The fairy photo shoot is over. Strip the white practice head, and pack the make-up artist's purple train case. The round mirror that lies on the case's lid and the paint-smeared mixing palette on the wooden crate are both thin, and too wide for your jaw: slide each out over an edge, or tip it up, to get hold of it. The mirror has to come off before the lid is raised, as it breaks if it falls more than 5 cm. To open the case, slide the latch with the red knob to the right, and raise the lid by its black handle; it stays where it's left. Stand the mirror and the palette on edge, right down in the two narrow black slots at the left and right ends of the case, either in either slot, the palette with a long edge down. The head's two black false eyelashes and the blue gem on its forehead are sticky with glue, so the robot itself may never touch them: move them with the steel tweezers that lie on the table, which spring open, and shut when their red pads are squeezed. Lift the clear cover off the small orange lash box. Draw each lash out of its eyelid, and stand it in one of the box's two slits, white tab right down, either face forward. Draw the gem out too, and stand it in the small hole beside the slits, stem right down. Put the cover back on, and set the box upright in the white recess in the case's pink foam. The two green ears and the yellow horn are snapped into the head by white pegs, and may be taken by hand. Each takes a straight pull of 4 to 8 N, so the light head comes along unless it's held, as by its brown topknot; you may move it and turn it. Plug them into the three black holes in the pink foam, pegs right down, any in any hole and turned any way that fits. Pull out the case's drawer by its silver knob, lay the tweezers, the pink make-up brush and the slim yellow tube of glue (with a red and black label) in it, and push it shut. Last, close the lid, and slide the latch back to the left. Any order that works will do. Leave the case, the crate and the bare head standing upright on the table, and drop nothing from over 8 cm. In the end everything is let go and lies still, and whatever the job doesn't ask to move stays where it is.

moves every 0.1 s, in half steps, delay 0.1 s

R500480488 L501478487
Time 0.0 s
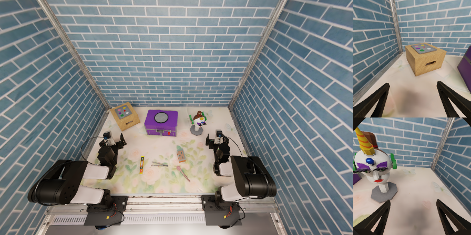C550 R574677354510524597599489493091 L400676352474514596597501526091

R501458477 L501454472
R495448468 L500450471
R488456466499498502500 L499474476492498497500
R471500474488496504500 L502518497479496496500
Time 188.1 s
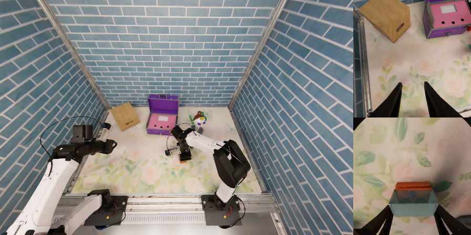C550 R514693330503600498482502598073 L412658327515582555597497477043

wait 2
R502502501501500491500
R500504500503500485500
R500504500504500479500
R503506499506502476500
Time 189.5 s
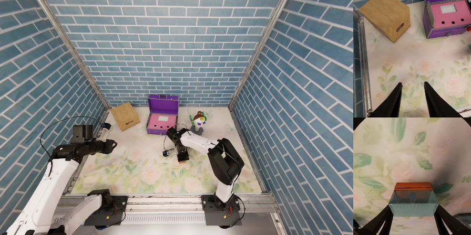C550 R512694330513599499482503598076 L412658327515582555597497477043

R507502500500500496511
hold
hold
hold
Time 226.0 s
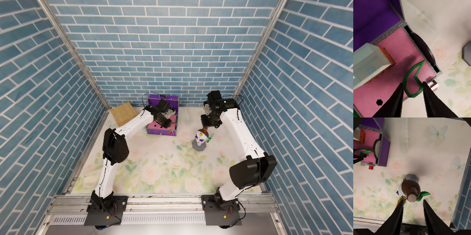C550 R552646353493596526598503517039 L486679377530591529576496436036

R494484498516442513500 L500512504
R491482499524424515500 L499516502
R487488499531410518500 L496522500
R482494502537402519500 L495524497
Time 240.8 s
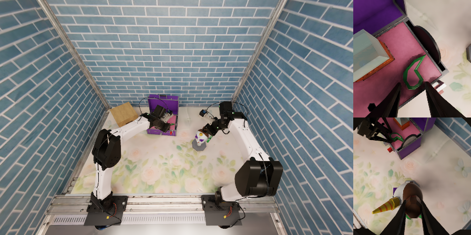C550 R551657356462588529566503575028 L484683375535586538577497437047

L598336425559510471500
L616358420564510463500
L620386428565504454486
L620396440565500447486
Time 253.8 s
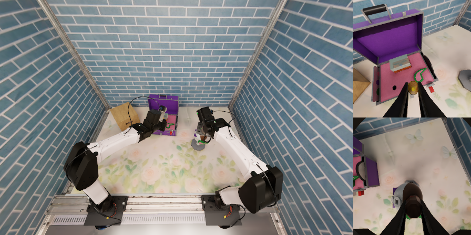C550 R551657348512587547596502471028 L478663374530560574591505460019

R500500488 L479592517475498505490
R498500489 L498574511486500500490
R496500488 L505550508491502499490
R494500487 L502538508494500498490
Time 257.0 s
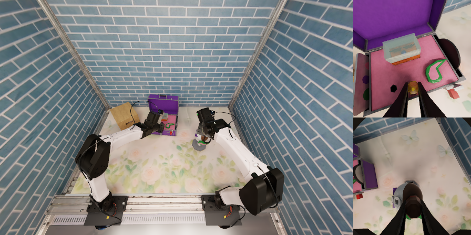C550 R552657347515587547594502467028 L474680377526571566592501461019

L504516498
L504512498
L502510497
L503508495
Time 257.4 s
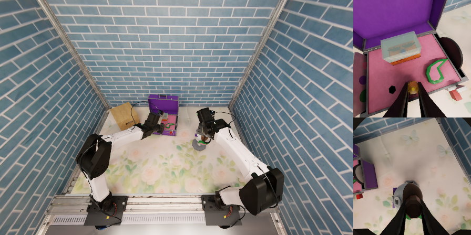C550 R552657347515587547594502467028 L474681377527570566592501461019

L502508494
L502508494
L500508496
L500508496
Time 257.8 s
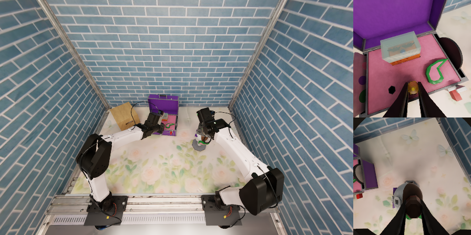C550 R552657347514587547594502467028 L474682377527570566592501461019

L499506497
L499506497
L499504497
hold
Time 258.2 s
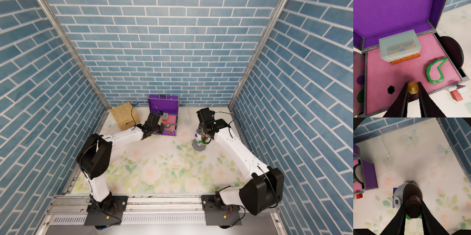C550 R552657347514587547594502467028 L474682377527570566592501461019

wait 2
L498502499507500497490
L498506499514500493490
L498506499521500490490
L498500499525500487490
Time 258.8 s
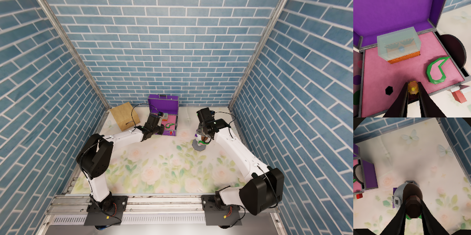C550 R552657347514587547594502467028 L474684377529567568592500461019

L498498499517500492490
L500498500509502497490
hold
hold
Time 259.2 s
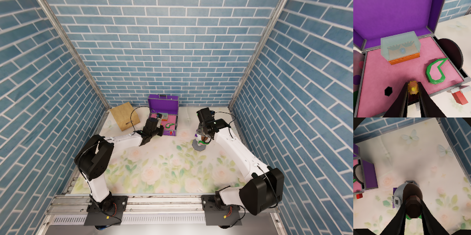C550 R552657347514587547594502467028 L474684377531560574592499461019

hold
hold
L498500499502500501514
L498500499502500501511
L498498499502500501508
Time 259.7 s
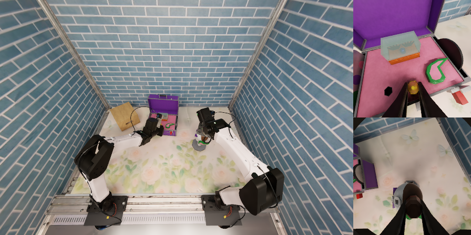C550 R552657347514587547594502467028 L474685377531559574592499462025

L500496500
hold
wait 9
L496468488
L490440475
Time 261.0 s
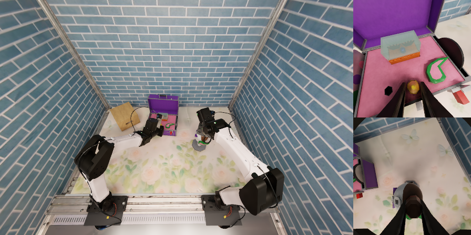C550 R552657347514587547594502467028 L474685377531559574592500461030

L491416463502504501500
L494400461506506502500
L517416456515518510500
L534440451521528519500
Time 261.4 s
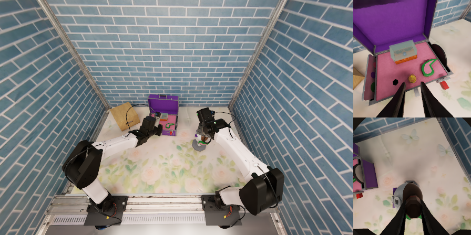C550 R552657347514587547594502467028 L473673372533558575591501459030

L563468443534542532500
L580478442546552539500
L594474447560558539524
L600462453570558536524
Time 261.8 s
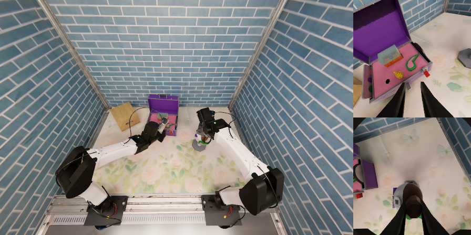C550 R552657347514587547594502467028 L482672361540555573578522441035

L604456458578556531514
L607456460583554530500
L611470457585550531500
L610482455586548532500
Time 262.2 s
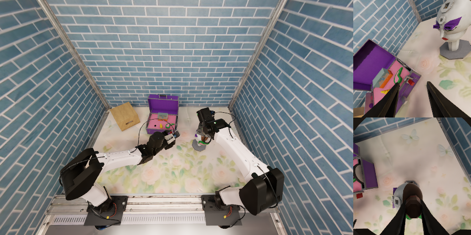C550 R552657347514587547594502467028 L498670351555541573549555432053

L611484450589544529500
L610482447592542524500
L612482444596538521500
L613482440598536518500
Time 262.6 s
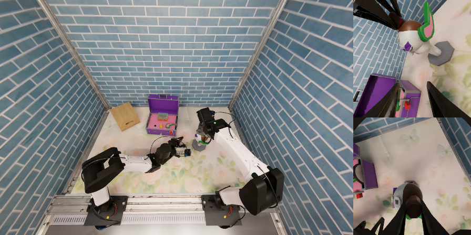C550 R552657347514587547594502467028 L515674342568526569518585450053

L600474453589530510500
L590458468578524501500
L565444495556514494500
L552444512535508490500
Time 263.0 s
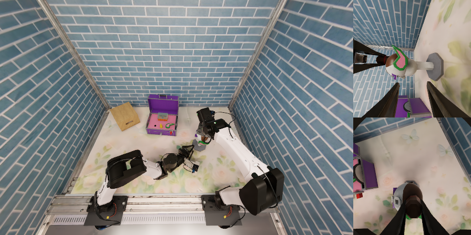C550 R552657347514587547594502467028 L530678334577511563500599484053

L532456513521504490500
L522472510511504490500
L513490506507504493500
L511496505504504493500
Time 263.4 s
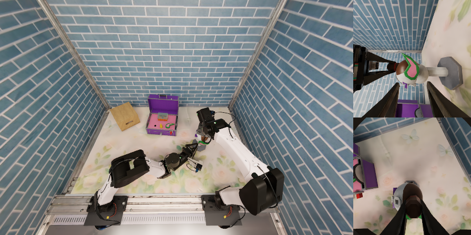C550 R552657347514587547594502467028 L534672335578502563501600495053

L511492505503504492500
L511488505503504492500
L508488503503504492500
L502492504502504494500
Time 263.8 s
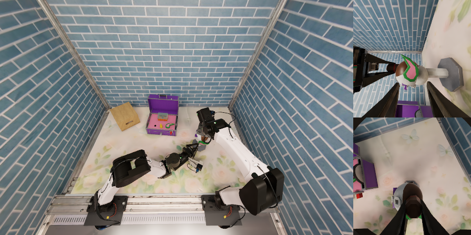C550 R552657347514587547594502467028 L536672335578500562503600496053

L500498504
hold
hold
hold
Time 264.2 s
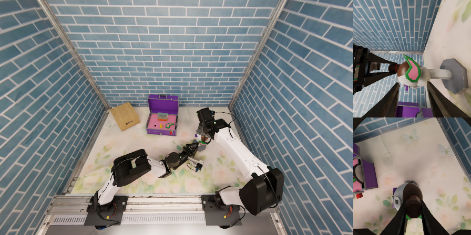C550 R552657347514587547594502467028 L535672336579499561504600497053

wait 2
L507500504
L515500510496498500500
L519502515
L518508516
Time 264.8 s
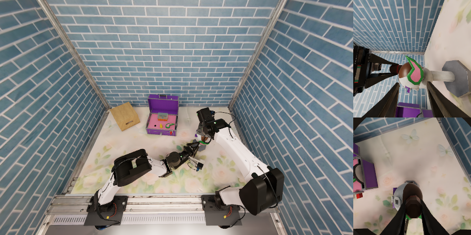C550 R552657347514587547594502467028 L538669337579496561507600497053

L515516514496498507500
L512520515496498507500
L512520515496498507500
L512516515496498507500
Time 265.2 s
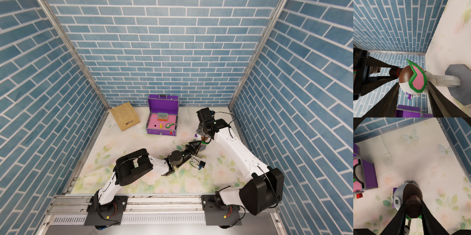C550 R552657347514587547594502467028 L540670338579496561507600497053

L510512514497500505500
L505514510497500505500
L503516507497500505500
L500516504497498505500
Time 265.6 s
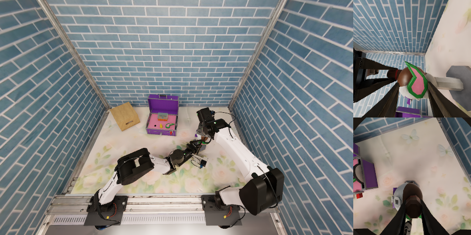C550 R552657347514587547594502467028 L541670340579496561507600497053

L501514503497500505500
L501512503497500505500
L501512503497500505500
L501512503497500505480
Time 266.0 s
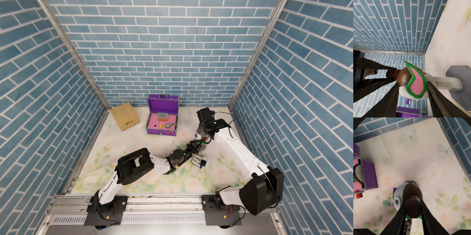C550 R552657347514587547594502467028 L541670340579497561506600496053

L500508500498500503480
L500504500499500502488
hold
hold
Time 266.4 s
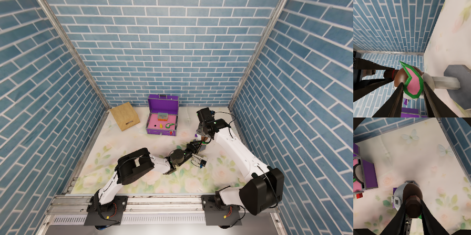C550 R552657347514587547594502467028 L541671340579499561505600496037

hold
L500502500499500502488
hold
hold
hold
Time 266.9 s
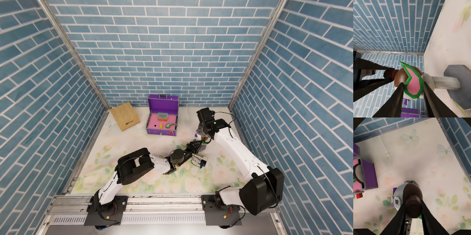C550 R552657347514587547594502467028 L541671340579499561505600495036

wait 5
L502508449495506504490
L506516399490512508490
L498518377486512510490
L500520367486514510490
L495504404491508503490
L484472459496496495490
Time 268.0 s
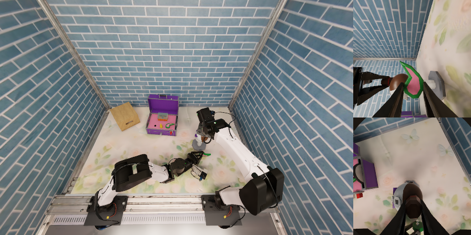C550 R552657347514587547594502467028 L543679322584511554495599488036

L464450529501478487490
L453446565505466484490
L459452559507472485490
L468458541506480487490
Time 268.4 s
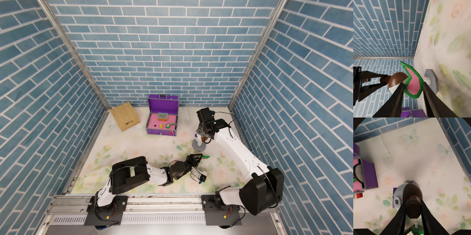C550 R552657347514587547594502467028 L539679323580514559494599485036

L483458515506488487490
L490458501506494487490
L492458497506496487490
L493458496506496487490
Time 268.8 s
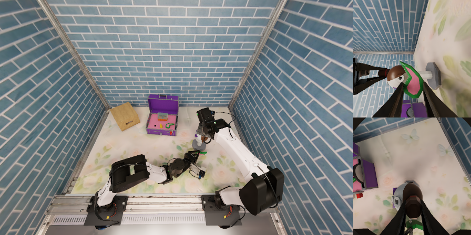C550 R552657347514587547594502467028 L537679327576514563494599485036

L495458497506498487490
L498460499506498487490
L499472497504500491490
L501488498
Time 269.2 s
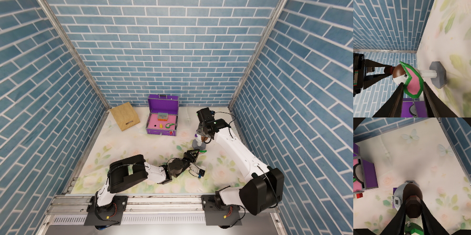C550 R552657347514587547594502467028 L536674327575509565499599487036

hold
L502504497
L501506498
L501506498
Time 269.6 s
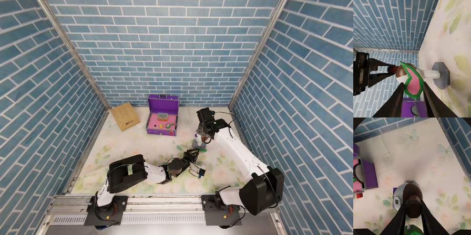C550 R552657347514587547594502467028 L536673327576507565501599488036

L501506498
L501506498
L501504498
L501506498
L500504500
L500504500
R500500500500500500514 L490500489
R500500500500500500512 L481496481
R500500500500500500509 L472490492493498500490
R502498501 L470476507491494496490
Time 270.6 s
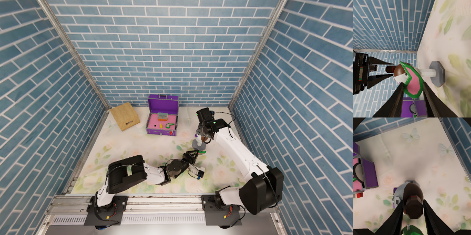C550 R552657347513588546594503467039 L534675325576510564499599487036

R504496500 L447458542472486496490
R504496500 L424454565453480498490
R504468500 L401458591436470499490
R504438500 L391470594427466498490
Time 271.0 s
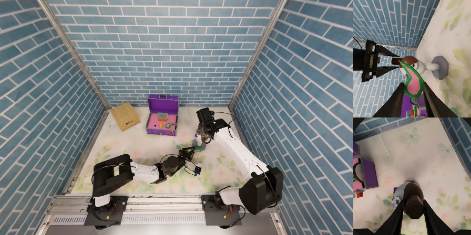C550 R552657347513588546595503467039 L526666330572514568503597476036

R509428494501496498500 L393504588418464502490
R514438485498490499500 L396522583412464500490
R526470460492476497500 L392530582408458498490
R534480441491466499500 L385532578406452494490
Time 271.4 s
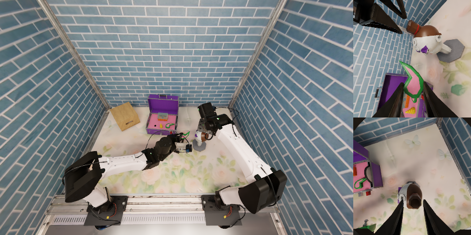C550 R552649347512588547596502472039 L507659348557538573519580444036

R542504420499446502500 L385534571407448490490
R541536403503430502500 L385538564409444486490
R536556404507420500521 L387546560413442484490
R523548424517416499521 L391560558413438484490
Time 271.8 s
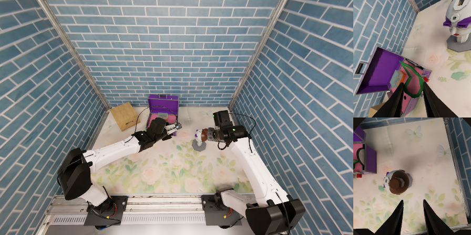C550 R562652334502589545599503490044 L491657361543557570541556428036

R500518467521434501511 L395580556412436486490
R484500495519452500500 L395586551413434484490
R474486514515468503500 L396586547415430483490
R481490514511480502500 L398586544419428481490
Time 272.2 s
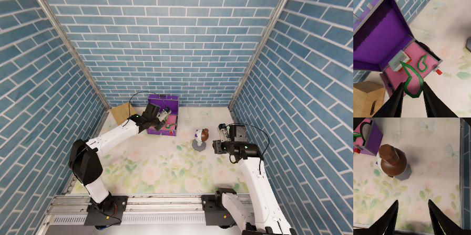C550 R567657327491587548599502515059 L475662374529576558570525433036

R486494510508488503500 L419586526433440485490
R490494508505492503500 L440586509445454489490
R494496506505496503500 L468582487460474496490
R498498503 L485572486473486497490
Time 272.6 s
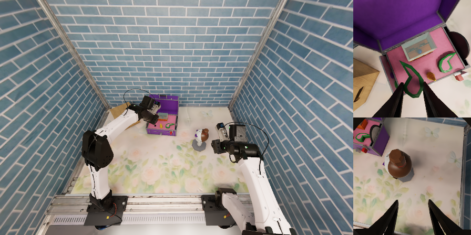C550 R565657328487586550598502522059 L463672381520588543588503453036

L496550488482494498490
L497540491487498499490
L499532494490498501490
L499530494490500501490
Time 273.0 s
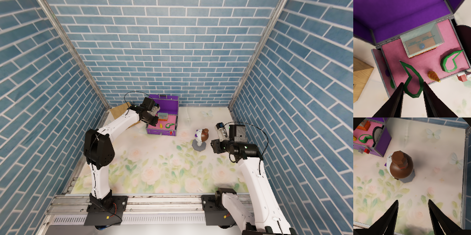C550 R564657329485585551597503523059 L462675379520590540590499456036

L498530496490500501490
L496530495490500501490
L496528495492500502490
L496518495493498503490
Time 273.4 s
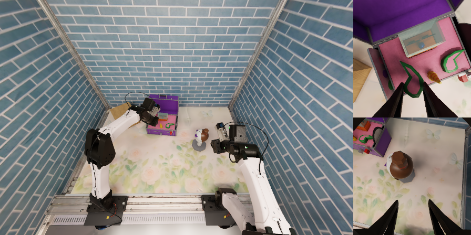C550 R564656329486585551597503523059 L463678379520591537590498456036

L495510497
L495504497
L497500498
L497498501
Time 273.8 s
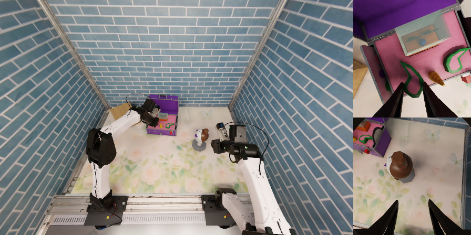C550 R564656329486585551597503523059 L463679379520591536590497457036

L497496501
L498496503
L498496503
L500494504
L500494504
L500494504
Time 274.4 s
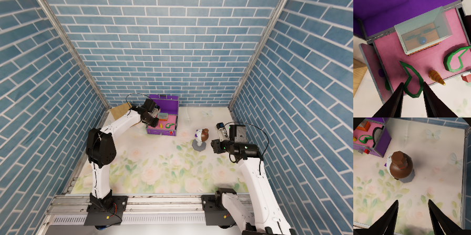C550 R564656329486585551597503523059 L462679378519592535590497457036

hold
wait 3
L498506503
L495510504503500499490
L497514505
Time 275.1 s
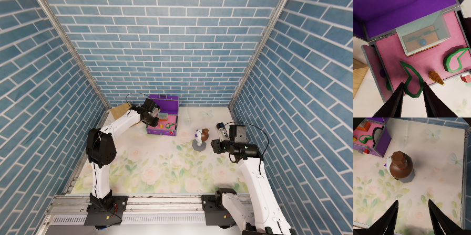C550 R564656329486585551597503523059 L462679379520591535590497457036

L498518503
L500518500
L502520501
L502518501
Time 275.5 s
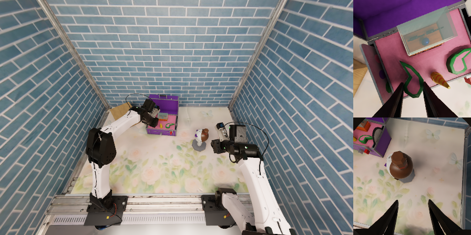C550 R564656329486585551597503523059 L462681379519591536590497457036

L502518501
L500516500
L501514498
L499512497
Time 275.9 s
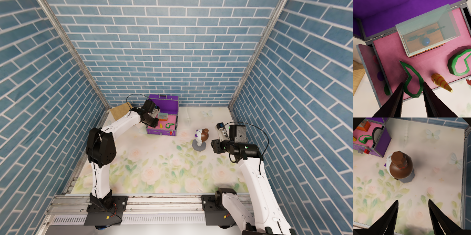C550 R565656329486585551597503523059 L462682380520591537590497457036

L499512497
L499512497
L499512497
L498510496
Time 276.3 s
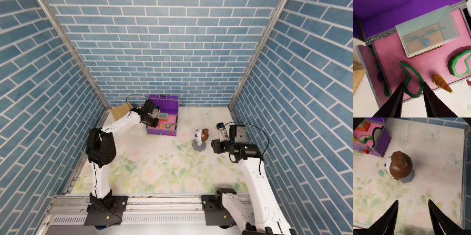C550 R565656329486585551597503523059 L462682380520591537590497457036

L498506496
L498502496
L498502496
L497502493
